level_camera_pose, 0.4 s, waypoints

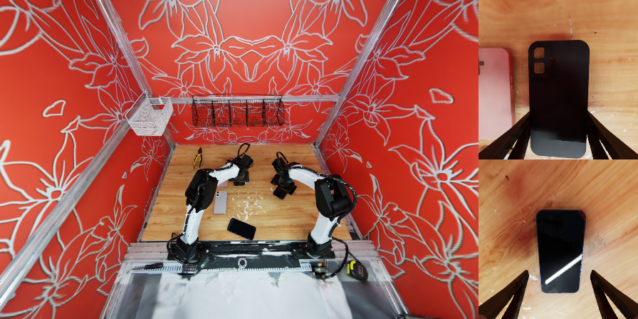R 259 830 474, 13 98 15, 78 -1 -63, 93. L -8 833 549, -1 93 38, 100 1 1, 74. Camera 867, -1 76 65, 100 1 0
R565708369513598515578499437093 L498708387499593538600501501074

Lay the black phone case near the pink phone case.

R565711369513598515578499438094 L498712388499593537600500501064
